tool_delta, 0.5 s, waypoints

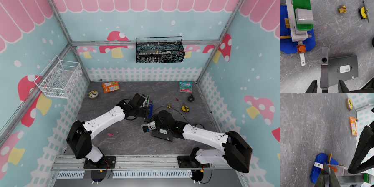R 49 736 356, -70 54 47, -16 -75 64, 8. L 44 709 396, 52 79 30, 84 -44 -30, 31. Camera 876, 0 78 63, 100 0 0

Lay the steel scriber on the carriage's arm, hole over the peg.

R500500500500500500492 L492494506502499499501
